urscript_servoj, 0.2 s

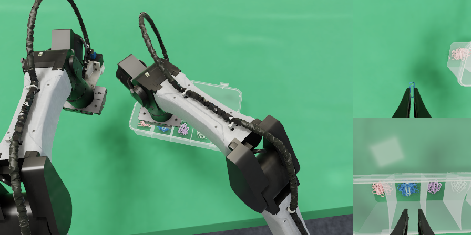R joints 37 130 113 -70 8 56, 377 24 74, 13 -9 -99, -33 -94 4, 15. L joints -3 115 97 -64 3 16, 418 202 108, 14 -6 -99, -33 -94 1, 7. Camera 63 33 797, 40 -5 -91, -12 -99 0
servoj([0.6433, 2.2728, 1.9696, -1.2204, 0.1446, 0.9771]) # right
rq_move(213) # right
servoj([-0.0478, 2.0147, 1.7003, -1.1178, 0.0484, 0.2816]) # left
rq_move(236) # left

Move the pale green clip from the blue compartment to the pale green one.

servoj([0.6355, 2.2904, 1.9271, -1.1465, 0.1407, 0.9567]) # right
rq_move(215) # right
rq_move(255) # left
